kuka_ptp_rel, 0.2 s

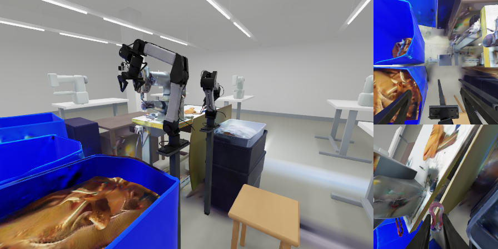R joints -77 57 32 -31 -41 2, 165 -435 134, 73 -26 -63, -66 -50 -57, 23. L joints 13 77 100 -83 7 11, 283 276 320, 48 0 -88, 0 -100 0, 92. Camera -524 910 369, 53 -81 -26, -84 -55 0

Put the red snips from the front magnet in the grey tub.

R: PTP_REL {A1 -1.27, A2 3.37, A3 2.76, A4 -2.09, A5 4.40, A6 -1.20}
R: GRIP(0.0)
